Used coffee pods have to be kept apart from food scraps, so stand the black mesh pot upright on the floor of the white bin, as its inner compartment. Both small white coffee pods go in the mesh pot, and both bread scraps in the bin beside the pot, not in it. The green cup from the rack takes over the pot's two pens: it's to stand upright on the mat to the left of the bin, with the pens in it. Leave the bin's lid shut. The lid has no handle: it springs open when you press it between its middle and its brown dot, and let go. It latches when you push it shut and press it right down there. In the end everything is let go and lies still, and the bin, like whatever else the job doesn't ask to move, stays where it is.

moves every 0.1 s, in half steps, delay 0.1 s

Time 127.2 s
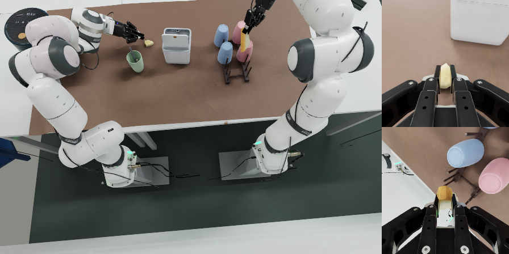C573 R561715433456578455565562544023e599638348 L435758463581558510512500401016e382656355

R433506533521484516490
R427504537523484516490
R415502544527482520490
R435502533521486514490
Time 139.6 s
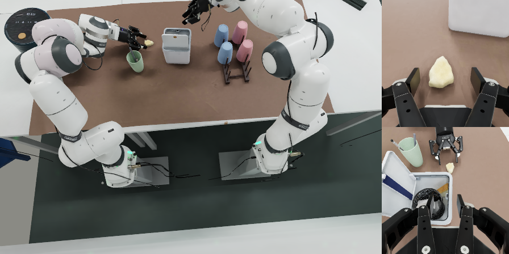C573 R494725462427568494501509600044e584646359 L438769462582556508511497401073e381662360

R595476459504494494500 L497518508506504504500
R598476451504496494500 L500518506506504504500
R606476446504496494500 L500514506
R590482449505496492500 L500508504
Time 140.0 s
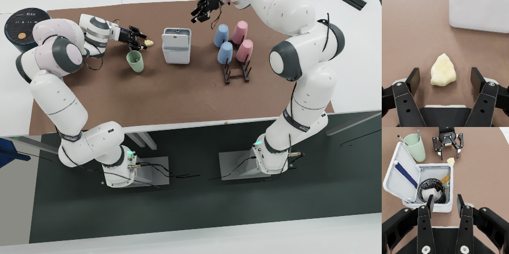C573 R505721460427568494501509600044e589642355 L438771463581558508510499400073e381662361

R591480441507494492500
R593482435506494494500
R600482427504494494500
R587486436504496494500
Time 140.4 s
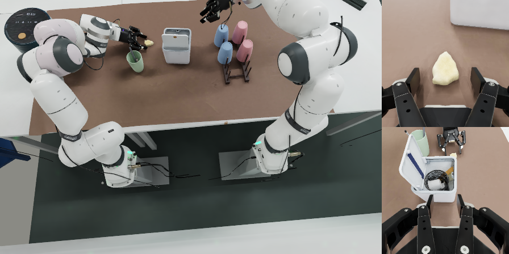C573 R516718456428569494500509600044e593639349 L438771463581558508509500400073e381663362

R586488426504496494500
R582490416504496494500
R585494406504496494500
R570496419504496494500
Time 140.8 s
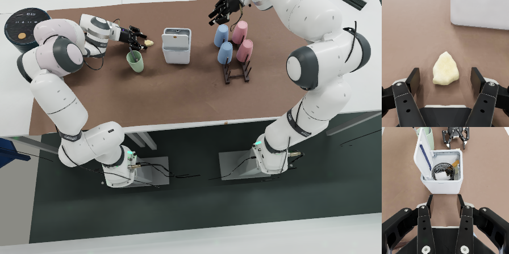C573 R525716449428569494501509600044e598635341 L438771463581558508509500400073e381663362

R564498419504496494500
R556500420506496494500
R552504422506494494500
R548504425506496494500
